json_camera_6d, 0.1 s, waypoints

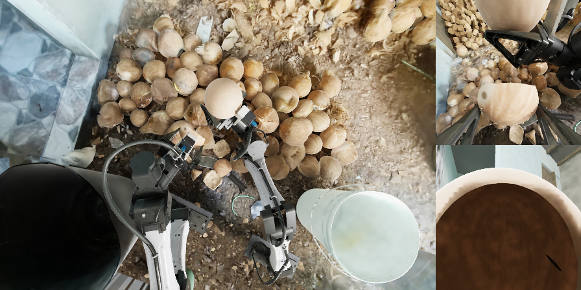R -8 -142 579, -61 -62 -50, 67 -74 10, 91. L -88 -17 623, 44 -69 57, 78 61 13, 82. Camera 1045, 0 -10 -100
{"right": {"position": [-0.008, -0.142, 0.579], "rotation": [0.427, 0.275, -0.862, 0.669, -0.737, 0.096], "gripper": 0.091}, "left": {"position": [-0.088, -0.017, 0.623], "rotation": [0.437, -0.390, -0.811, 0.782, 0.610, 0.129], "gripper": 0.082}}

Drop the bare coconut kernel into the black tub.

{"right": {"position": [-0.048, -0.096, 0.545], "rotation": [0.423, 0.255, -0.869, 0.653, -0.751, 0.097], "gripper": 0.078}, "left": {"position": [-0.109, 0.022, 0.709], "rotation": [0.161, -0.580, -0.798, 0.962, 0.274, -0.006], "gripper": 0.066}}
